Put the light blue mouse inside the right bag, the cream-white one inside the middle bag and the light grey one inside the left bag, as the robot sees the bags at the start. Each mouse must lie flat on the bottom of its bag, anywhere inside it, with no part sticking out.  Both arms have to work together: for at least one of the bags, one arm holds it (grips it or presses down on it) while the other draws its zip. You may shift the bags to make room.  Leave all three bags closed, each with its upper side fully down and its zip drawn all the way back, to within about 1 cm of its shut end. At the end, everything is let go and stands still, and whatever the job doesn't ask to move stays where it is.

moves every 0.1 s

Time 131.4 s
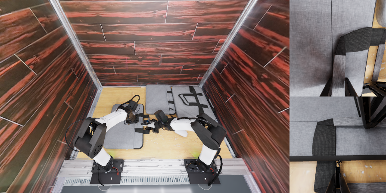C551 R506694323429570502500498600008 L484688335521596518598479499018

R506503465496501492492 L495497527510492502490
R506502473496504494492 L494498526510492502490
R505502485497505495492 L494498526510493501490
R505502491497508496492 L493500523510494501490
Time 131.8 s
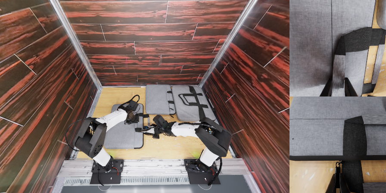C551 R507695312433575500498498600008 L484688336520596519598479501018

R505502494497509497492 L492502521509495501490
R506502494497509497492 L491503520509495501490
R505501496497510498492 L491504518508496501490
R504500498498510498492 L490505516508497502490
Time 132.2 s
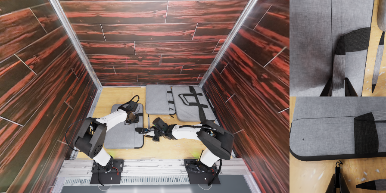C551 R507695307436577502502499600008 L484689337521595522598479501018

R504501498498511498492 L489506515507497502490
R504501499497510498492 L489507515507498502490
R504501502498509499492 L489507515506498502490
R504501504498507499492 L489507515506498503490
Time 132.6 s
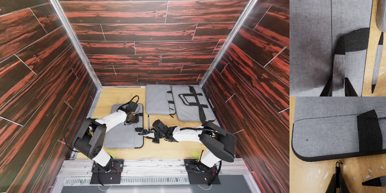C551 R507695305437577505507499600008 L484689337521595523597478501018

R503501505498506500492 L489507515505497503490
R503501506498505500492 L489507514505498503490
R503501505498505500492 L489507514505498503490
R503500505498504500492 L489507514505498503490
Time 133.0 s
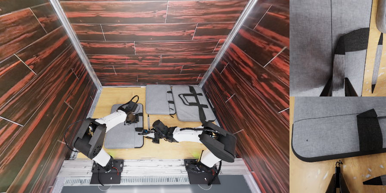C551 R508695306437577506508499600008 L484689337522595523597477502018

R503500505498504500492 L489507513505498503490
R502500503498503500492 L489507513505498503490
R502500502498502500492 L489507513505498503490
L489507512505498504490
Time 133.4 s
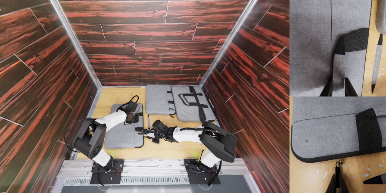C551 R508695306437578507510499600008 L484689338522595524597477502018

L489507512505499504490
L489507511504499504490
L489507511504499504490
L489507511504499504490
L489507510504499504490
L489507510504500504490
L489507510504500504490
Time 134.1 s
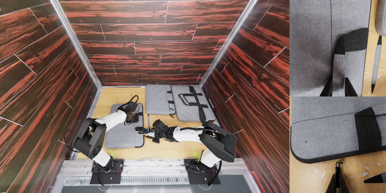C551 R508695307437578507511500599008 L484689338522594525597476503018

L489507510504500504490
L489507510504500504490
R499500499 L489507510504500504490
R498500499 L489507509503500504490
R501500491499501500492 L489507509503500504490
R504500483499503500492 L489507509503500504490
R505501476499506499492 L489507509503500505490
R504501474500508498492 L488507509503500505490
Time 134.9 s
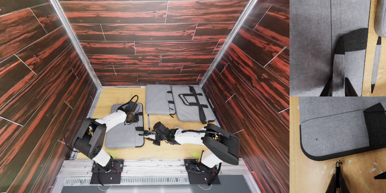C551 R509695301438578507513502599008 L484689338522594525597476504018

R503501479501511497492 L488507508503500505490
R503501483501513497492 L488507508503500505490
R503501485501513497492 L488507508503500505490
R503501486501513497492 L489507508503500505490
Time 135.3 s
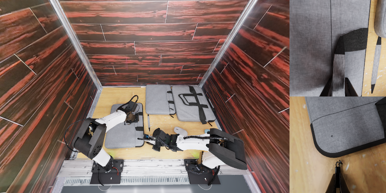C551 R509695295440579512523503597008 L484689339522594526597476504018

R501501485501512497492 L489507508503501505490
R500501484501512497492 L488507508503501505490
R497500484501511497492 L489507507503501505490
R495500485501511497492 L489507507503501505490
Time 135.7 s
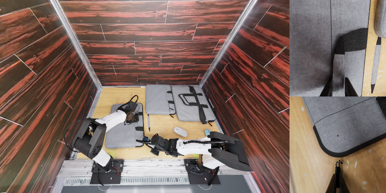C551 R508695291443580519536503593008 L484689339523594526597476504018

R491500483501508496492 L488507507503501505490
R488501482500506496492 L488507507503501505490
R485501484500505496492 L488508506502501506490
R484501485500504497492 L488508506502501506490
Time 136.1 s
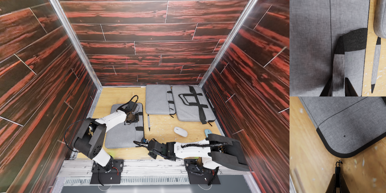C551 R506695287449582524545502589008 L484689339523594526597475503018

R481501486501502497492 L488507507502500505490
R478501487501501498492 L488507507502500505490
R477500490501501499492 L488507507502500505490
R477500493501501499492 L489507506502500505490
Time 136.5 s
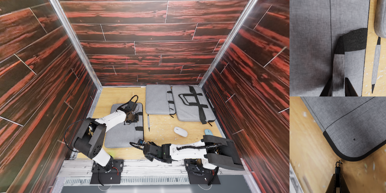C551 R502696284452584525549502587008 L484689339523594526597476502018

R476500496 L490507506502499505490
R475500497502501500492 L490507506502499505490
R475499499502501500492 L491507506502499505490
R475499500502502500492 L491507505502499505490
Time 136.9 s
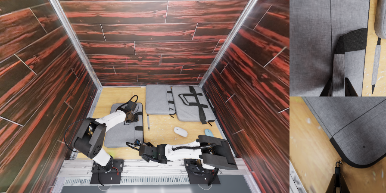C551 R497696284455586525551503586008 L483689340523594527597476502018

R476500501 L492507504501499505490
R476499500503501501492 L492507503501499504490
R480499500503500501492 L492507503501499504490
R480499500503500501492 L493507503501499504490
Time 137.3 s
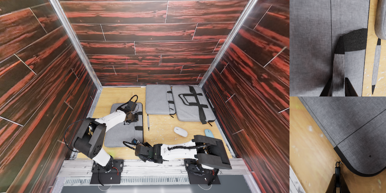C551 R493696284456586525554503584008 L483689340522594527597476502018

R480499499504499501492 L493507503501499504490
R479499499504499502492 L493507502501499504490
R479499498504498502492 L493507502501499504490
R479499498504498502492 L493507502501499504490
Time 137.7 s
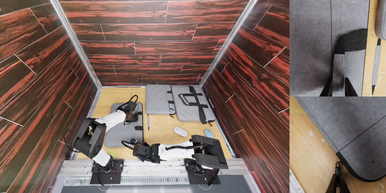C551 R491696284458587526555502583008 L483689340522594527597476502018

R478499497504497502492 L493507502500499504490
R480499497504497502492 L493507502500499504490
R483499497504497502492 L493507502501499504490
R484499497504496503492 L493507502500499504490
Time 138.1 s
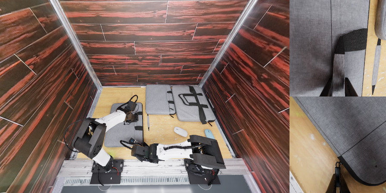C551 R489696284459587526556502583008 L483689340522594527597476502018

R484499497504496503492 L493507502500499504490
R484499497504496503492 L493507502500499504490
R484499497504496503492 L493507502500499504490
R485499497504496503492 L493507502500499504490
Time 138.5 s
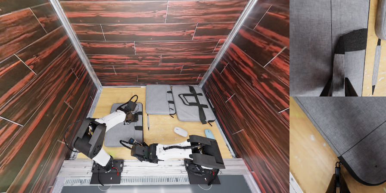C551 R489696285459587526557502582008 L483689340522594528597477502018

R486499497504496503492 L493507502500499504490
R487499497504496503492 L494507501500499504490
R488499497503496504492 L494507501500499504490
R488499496503496504492 L494507501500499504490
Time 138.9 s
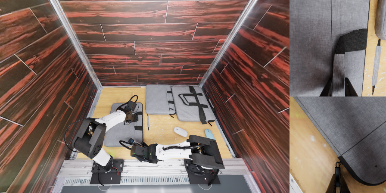C551 R488696285459587527557501582008 L483689340522594528597477501018

R488499497503496503492 L494507501500499504490
R488499497503496503492 L494507501500499504490
R488499497502496504492 L494507501500499504490
R490499496501496504492 L494507501500498503490
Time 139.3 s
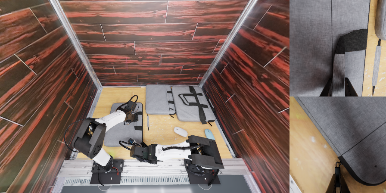C551 R488696285459587528557500582008 L483689340522594528597477501018

R490499496501496504492 L494507501500498503490
R490499496501496504492 L494507501500498503490
R490499496501496504492 L494507501500498503490
R490499496501496504492 L494507501500498503490
R490499496501497504492 L494507501500498503490
R491499496501497504492 L494507501500498503490
R491499496500497504492 L494507501499498503490
R491499496500497504492 L494507501499498503490
R491499496500497504492 L494507501500498503490
R491499496500497504492 L494507501499498503490
R495499498500498502492 L494507500499498503490
R500500501500500500492 L494507500499498503490
R500500501500500500514 L494507501499498503490
L494507501499498503490
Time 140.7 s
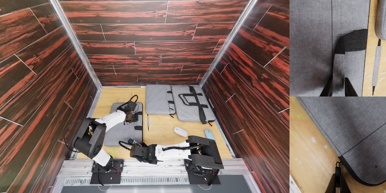C551 R488696284459587528556499583015 L483689340522593528597477501018

R499498500500500500512 L494507501499498503490
R500494503 L494506500499498503490
R501482505 L494506501500498503490
R501470505 L494505501499498503490
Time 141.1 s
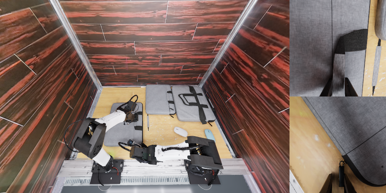C551 R487696283459587527555500584021 L483689340522593528597477501018

R503456507501504501500 L493500500499499503490
R506445509500506501500 L492494500499499503490
R507451510500506502500 L492493500499499503490
R514455518500510501500 L487491500499500503490
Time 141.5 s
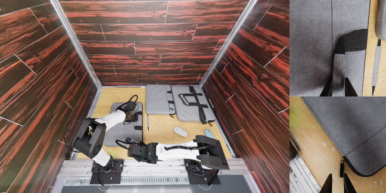C551 R485684284458587527555501583021 L482689341522593528597477501018

R523462525499513499500 L484488501500500503490
R526463529499515498500 L483487500
R528468538500516500500 L481487499
R530476542500515501500 L479488498
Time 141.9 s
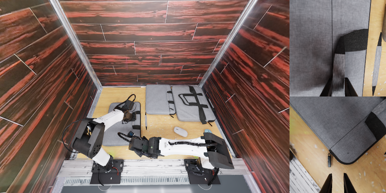C551 R490677291462588530563501578021 L477688342519594528598479503018

R534485545500515500500 L477489498
R535491545500514500500 L477490497500503501490
R536495541499512499500 L479490496500504500490
R535495539499511499500 L480491495500504500490
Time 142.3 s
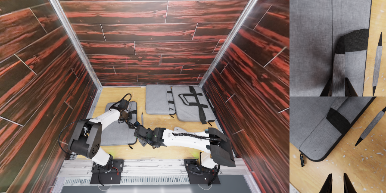C551 R498677305467588534573501568021 L469688343518594528598480504018

R534493539500510500506 L481491495501504500490
R534492540500510500506 L481491495501504499490
R534492539500510500500 L481491495501504499490
R532491539500510501500 L481491496500504499490
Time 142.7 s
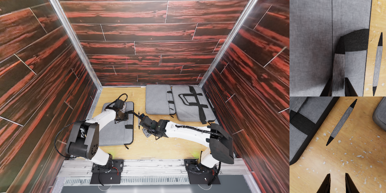C551 R505677317471589535580501560027 L463688343517594529598481505018

R532491538501510501500 L482492495500505499490
R531491538501509500500 L483492495500505499490
R531491539501509500500 L483492495500504499490
R530490540501509500500 L483492495500504499490
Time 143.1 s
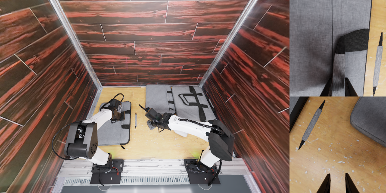C551 R515677331476589538586502551027 L455688343517594528598481504018

R528490541500510501500 L482492495500504499490
R527492540500510500506 L482492496500504499490
R528496539499510499506 L482492496500504499490
R530498538498509498500 L483492497500504499490
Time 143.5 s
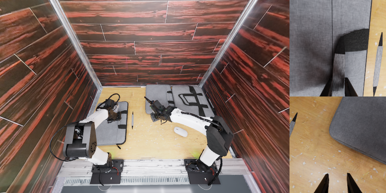C551 R521676344479589540591503542032 L447688343517594529598481504018

R531497538498509498500 L483491498500504499490
R531495538499510499500 L483491499500504499490
R531496537499510499500 L483491500501504499490
R530496537499510498500 L482491502501504499490
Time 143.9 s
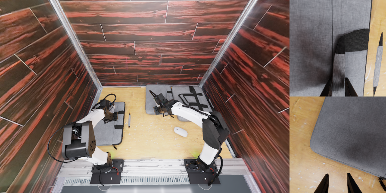C551 R529676357483589542595503532032 L440688342517594528598481504018

R531497537498510498500 L483491503501505498490
R531497537498510498500 L483491503501504498490
R532497536498510498505 L483491503501504498490
R533497535498510498505 L484491503501504498490
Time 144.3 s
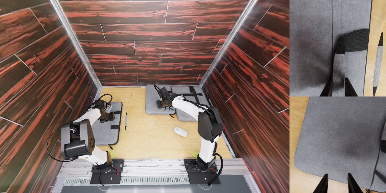C551 R536675371488590543597503523036 L433688342517594528598481504018

R533497535497510498500 L483491504501504498490
R533497534497510498500 L489492503501504498490
R533497534497510498500 L494492503501504498490
R534498532497511498500 L499492503501504498490
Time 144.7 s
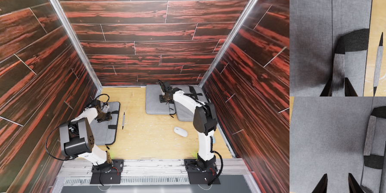C551 R544675384492590543599502513037 L428688342517595528598482503018

R534499532496511498500 L501494503501503498490
R534500532496511498500 L502495503501503498490
R533500529496511499500 L503496503501503498490
R528501517496509499500 L503496503501502498490
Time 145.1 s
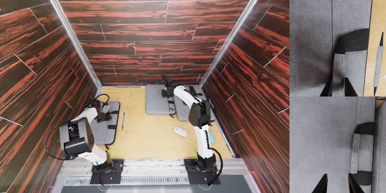C551 R551675397496590544600502505037 L427689342517595528598482502018

R525504511495507499505 L503498502501502498490
R522505508496506499505 L503499502500502498490
R520505511497506499500 L504500502500502498490
R520506509497505499500 L504501502500502498490
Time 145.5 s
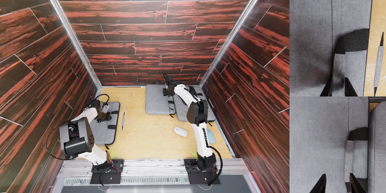C551 R554677402498590542600502501041 L427689342517595528598482502018

R519505508497505499500 L504501502500502498490
R518503505497504499500 L504501502500502498490
R517502504497504499500 L504502501500502498490
R516502503498504499500 L504502501500502497490
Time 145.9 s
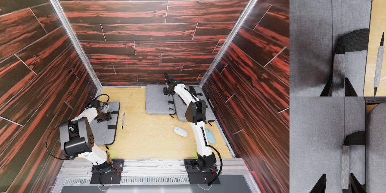C551 R556678405499591542600502499041 L427689342516595528598482502018

R516502504498504499500 L504502501500502498490
R516502504498504499500 L504503501500502498490
R515501503498503499500 L504503501500502498490
R514501499498503499500 L504503501500502498490
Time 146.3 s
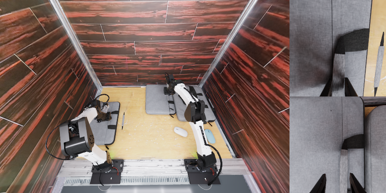C551 R557679407499591542600502498041 L427689342517595528598482502018

R513500497497503499500 L504503501500502498490
R512499497498503499500 L504503501500502498490
R512499498498503499500 L504503501500502498490
R512500497498503499500 L504503501500502498490
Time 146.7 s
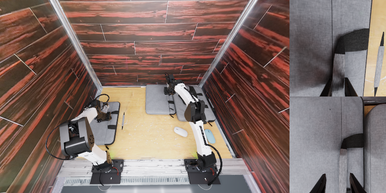C551 R558679407499591541600502498041 L427689342517595528598482502018

R510499498 L504503501500502498490
R507499499 L504503501500502498490
R503498499 L504503501500502498490
R500498500 L504503501500502498490
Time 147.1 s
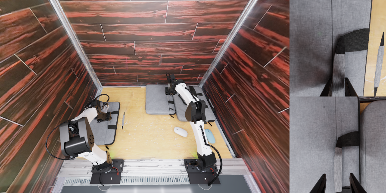C551 R560679406500592539600501497041 L427689342517595528598482502018

R500498501 L504503501500502498490
R500498501 L504502501500502498490
R500498501 L504503501500502498490
R500498501 L504503501500502498490
R500498501 L504503501500502498490
L504503501500502498490
L504503501500502498490
L504503501500502498490
L504503501500502498490
R500503500 L504503501500502498524
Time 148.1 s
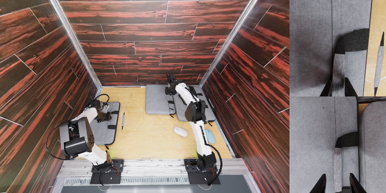C551 R561679406501592540600501496041 L427689342517595528598482502018

R501507500 L504502501500502498524
R501511501 L504501501500502498520
R501514500 L501499500
R501511501501499500495 L499488499500500501500
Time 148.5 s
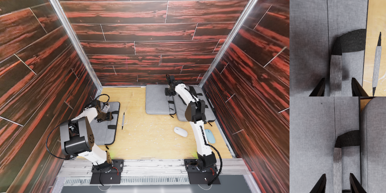C551 R561682406501592539600501496041 L428689343519594528598480501040

R501510502502499500495 L497476499500499502500
R501506503 L498463498
R501502503 L499450500
R501498504503499501500 L516451501502501500500
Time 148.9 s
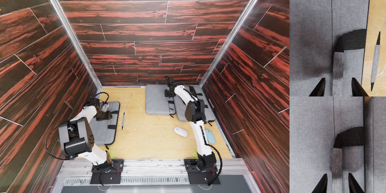C551 R561688406501593538600500496037 L427684343516595526598483502040

R501497503 L532458500501504500500
R501496503 L542468496500505499500
R502498502 L548474496499505498500
R502500501 L546475498500503498500
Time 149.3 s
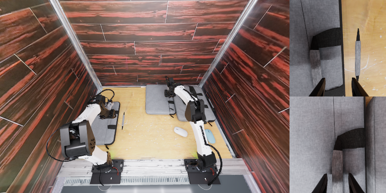C551 R561688406501592539600501496037 L438680342518596521598483495040

R502500500 L544474500501503498500
R502499500 L545472502502503498500
R501499500 L545472502502503498500
R501498500 L545472502502502498500
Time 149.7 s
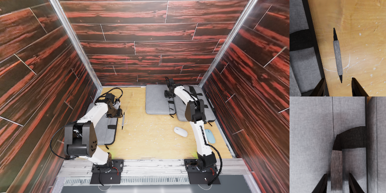C551 R561690406501592538600501496037 L451678342519596518598483489040

R501497501 L546473501501503498500
R501498501 L546476500500502498500
R501499500 L543479499499502498500
L531483498
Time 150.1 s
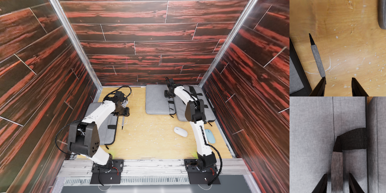C551 R561690407501592539600501496037 L466674343521596517597482481040

R501500499 L525484498499500498500
R502500498 L522483498499500498500
R502501498 L523483499
R502501497 L523484499500501497500
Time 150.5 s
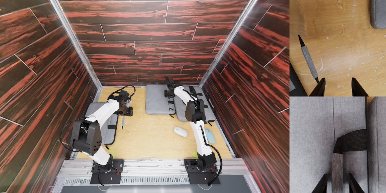C551 R561690407501591540600501496037 L472673343521597514596482480040

R502501496 L519484498
R502501496 L515484499500500498500
R502501496 L515484499
R502502496 L515484499500500498500
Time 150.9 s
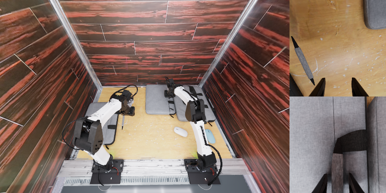C551 R561690407500591541600501496037 L476672343521597513596482479040

R502502496 L515485498
R501502496 L514485498500500497500
R501502496 L511485498
R501502497 L509485498
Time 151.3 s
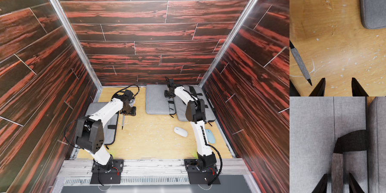C551 R561690407500591541600502496037 L478672343521597512596482479040

R501502497 L507485499
R501502497 L507485499
R501502497 L507485499
R501502497 L507485499
R501501498 L506487499
